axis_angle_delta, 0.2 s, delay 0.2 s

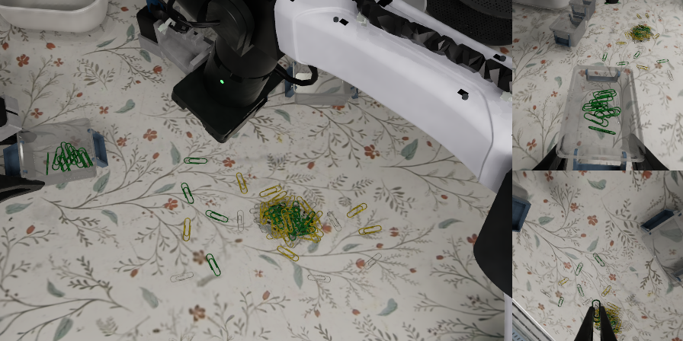R 285 18 109, -3 23 -97, 75 -64 -17, 7. L 251 219 76, 20 -79 -58, -97 -26 1, 56. Camera 3 3 704, 36 -5 -93, -1 -100 5

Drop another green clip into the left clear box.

right position: -2.1 12.6 5.0; rotation: 0.87 0.07 -0.48 23.5; gripper: 0.0
left position: 0.0 0.0 0.0; gripper: 1.4
